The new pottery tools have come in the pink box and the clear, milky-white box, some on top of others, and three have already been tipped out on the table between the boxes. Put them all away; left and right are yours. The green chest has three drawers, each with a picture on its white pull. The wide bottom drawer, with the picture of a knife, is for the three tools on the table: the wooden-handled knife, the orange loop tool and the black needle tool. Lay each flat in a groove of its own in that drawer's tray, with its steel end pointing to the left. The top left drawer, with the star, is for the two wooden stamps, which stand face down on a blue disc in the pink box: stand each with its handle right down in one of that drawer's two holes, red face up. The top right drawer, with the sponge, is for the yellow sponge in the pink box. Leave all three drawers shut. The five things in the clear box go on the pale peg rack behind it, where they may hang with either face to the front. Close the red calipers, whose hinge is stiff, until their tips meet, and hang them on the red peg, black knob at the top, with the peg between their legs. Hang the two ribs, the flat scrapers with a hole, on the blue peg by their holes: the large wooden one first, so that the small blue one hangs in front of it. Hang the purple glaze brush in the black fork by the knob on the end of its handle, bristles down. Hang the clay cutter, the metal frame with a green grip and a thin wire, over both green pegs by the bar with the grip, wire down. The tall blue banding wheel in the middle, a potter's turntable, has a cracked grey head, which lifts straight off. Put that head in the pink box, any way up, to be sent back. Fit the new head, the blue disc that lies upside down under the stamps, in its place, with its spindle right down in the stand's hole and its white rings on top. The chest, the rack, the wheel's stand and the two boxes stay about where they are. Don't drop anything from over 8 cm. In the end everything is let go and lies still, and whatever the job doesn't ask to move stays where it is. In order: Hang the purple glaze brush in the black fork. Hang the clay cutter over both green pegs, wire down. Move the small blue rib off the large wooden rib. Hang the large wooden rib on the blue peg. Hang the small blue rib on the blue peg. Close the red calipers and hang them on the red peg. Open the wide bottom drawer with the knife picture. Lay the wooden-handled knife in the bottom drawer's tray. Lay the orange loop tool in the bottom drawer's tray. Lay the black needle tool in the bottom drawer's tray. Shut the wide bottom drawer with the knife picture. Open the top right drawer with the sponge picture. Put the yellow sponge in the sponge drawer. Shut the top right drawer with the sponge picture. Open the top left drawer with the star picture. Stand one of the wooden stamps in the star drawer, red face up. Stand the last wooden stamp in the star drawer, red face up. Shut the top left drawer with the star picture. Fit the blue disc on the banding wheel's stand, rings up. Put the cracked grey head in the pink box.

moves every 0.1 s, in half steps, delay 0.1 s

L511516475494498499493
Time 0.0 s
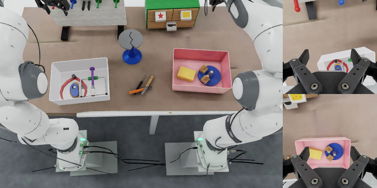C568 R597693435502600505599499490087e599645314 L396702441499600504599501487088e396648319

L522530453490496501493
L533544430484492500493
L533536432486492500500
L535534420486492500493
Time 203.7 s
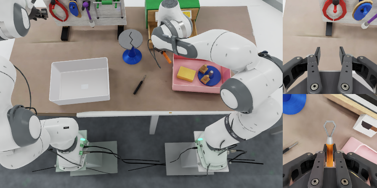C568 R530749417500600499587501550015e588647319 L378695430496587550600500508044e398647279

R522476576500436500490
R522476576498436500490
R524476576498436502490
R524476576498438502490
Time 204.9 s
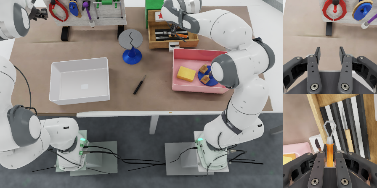C568 R547751448499600494521506598015e588657342 L378695430496587550600500508044e398647279

R495536522498460502490
R489534511500468500490
R483526508504474501490
R481516506506478501490
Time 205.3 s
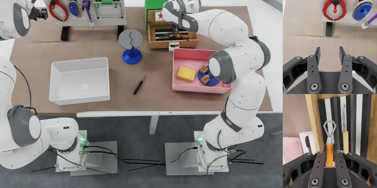C568 R549759451500600490505510599015e588661348 L378695430496587550600500508044e398647279

R481508504506482503490
R484496502506486503490
R486492500506488503490
R486492500506488501490
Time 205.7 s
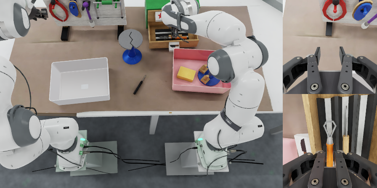C568 R548764451501600490501510600015e588663350 L378695430496587550600500508044e398647279

R486494500506490501490
R486498500506490501490
R486500500506490501490
R486496502506490501490
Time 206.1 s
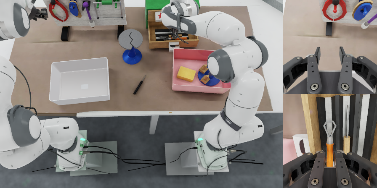C568 R548766451501600490500510600015e588663350 L378695430496587550600500508044e398647279

R486490502506490503490
R486484502506490503490
R486480502506490503490
R486478502506490503490
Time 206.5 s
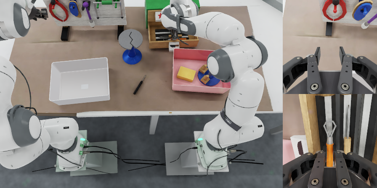C568 R548768451501600491500509600015e588663350 L378695430496587550600500508044e398647279

R486478502506490503490
R488480500504492501490
R494480497
R500482498
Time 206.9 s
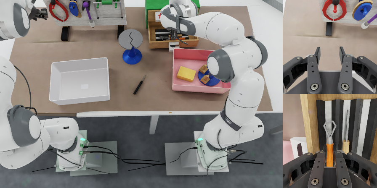C568 R546767452500600492496508600015e588663350 L378695430496587550600500508044e398647279

R504486497
R504492497
R505500495
R505504493
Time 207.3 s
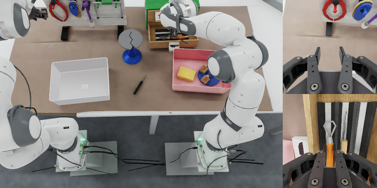C568 R546765452500600494495506600015e588662349 L378695430496587550600500508044e398647279

R505504493
R503504494
R503500496
hold
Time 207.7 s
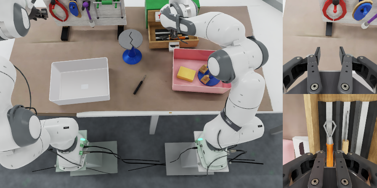C568 R546765451500600493495507600015e588662349 L378695430496587550600500508044e398647279

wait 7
R500508500
R498512500
R498514500
R498518500
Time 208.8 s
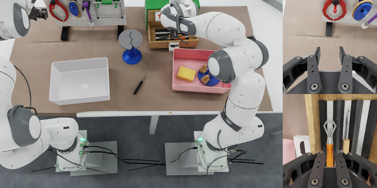C568 R547765451501600493495507600015e588662349 L378695430496587550600500508044e398647279

R498520502
R497516504
R495514505
R495512507502502500514
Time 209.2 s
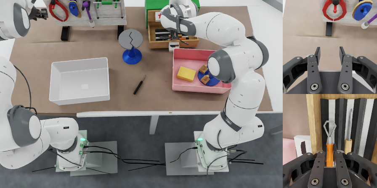C568 R547767450501600492495508600015e588662349 L378695430496587550600500508044e398647279

R495512509502502500512
R495510509502502500512
R495510507502502502506
R493512505
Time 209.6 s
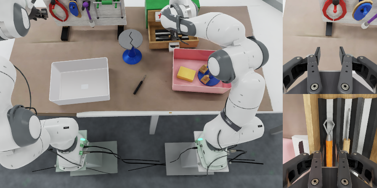C568 R547767450501600492495508600027e588662349 L378695430496587550600500508044e398647279

R493510505
R493508505
R495506505
R496502503
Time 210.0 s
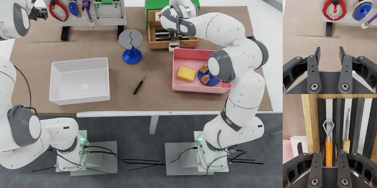C568 R547768451501600492495508600027e588663349 L378695430496587550600500508044e398647279

R496500503
R496498501
R496496501
R498496502
R498498502
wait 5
R498462502
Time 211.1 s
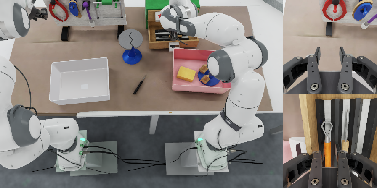C568 R547768451500600493496507600027e588663350 L378695430496587550600500508044e398647279

R497426504
R497398504502508500500
R500382498504516499500
R498388482506528499500
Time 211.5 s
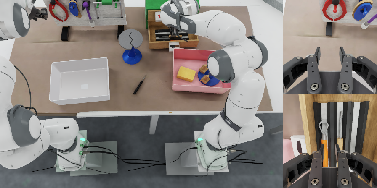C568 R546760454500600495498505600027e588662349 L378695430496587550600500508044e398647279

R496400469506538497500
R489424448506546497500
R483446431504548497500
R475468412500550498500
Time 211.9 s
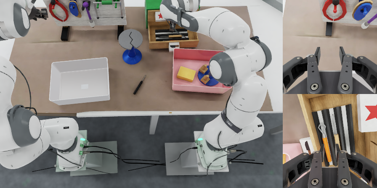C568 R543747454499600499517501598027e588659344 L378695430496587550600500508044e398647279

R473482400500552498500
R472488393500552498500
R472490391500552498500
R472492393502552498500
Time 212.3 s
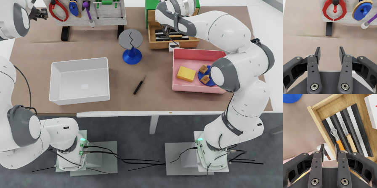C568 R536744443500600499543501590027e586655337 L378695430496587550600500508044e398647279

R472492393502554500500
R471494395502554500500
R471494395502552500500
R469494395504552501500
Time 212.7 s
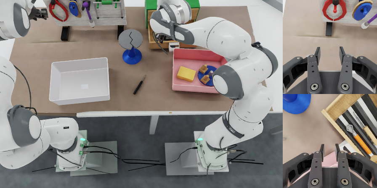C568 R529744431500600498566501575027e586651330 L378695430496587550600500508044e398647279

R469494397504552501500
R469494397504552501500
R469492397504552501500
R469492397504554501500
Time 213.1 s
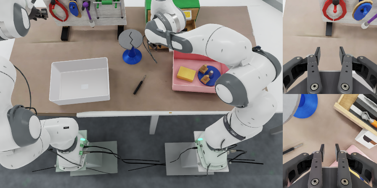C568 R521744418500600498584501555027e586648323 L378695430496587550600500508044e398647279

R471494399504554501500
R471494399504552501500
R473494402504552501500
R473496402504552501500
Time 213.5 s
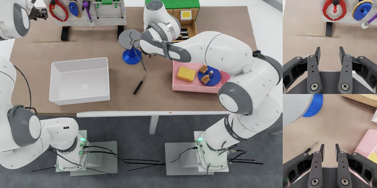C568 R513744405500600498595500530027e586647317 L378695430496587550600500508044e398647279

R472500404504554501500
R474506406504554501500
R476514408504552501500
R477524412504552501505
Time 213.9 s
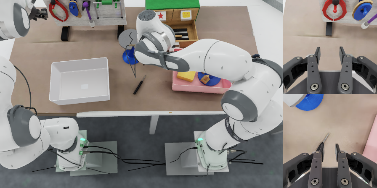C568 R505745393500600498600500502027e586646312 L378695430496587550600500508044e398647279

R479534415504552501505
R482540421504550501509
R489540430504544501500
R494536441504538501500
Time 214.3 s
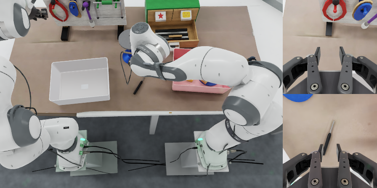C568 R499750381500600498597499476034e585645309 L378695430496587550600500508044e398647279

R503522460504526501500
R506518469504520501500
R506516473504518501500
R506516473504516501500
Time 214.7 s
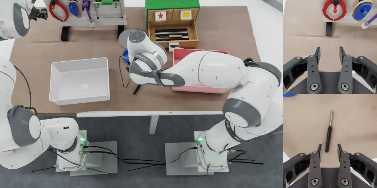C568 R496755375500600498592499462036e584645308 L378695430496587550600500508044e398647279

R504516472504514501500
R503516474504512501500
R505516476504512501500
R505516478504512501500
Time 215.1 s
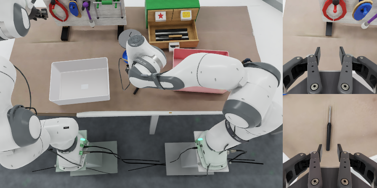C568 R495757372500600498590499455036e584645308 L378695430496587550600500508044e398647279

R505516478504512501500
R506512483504508501500
R508510487
R509506491
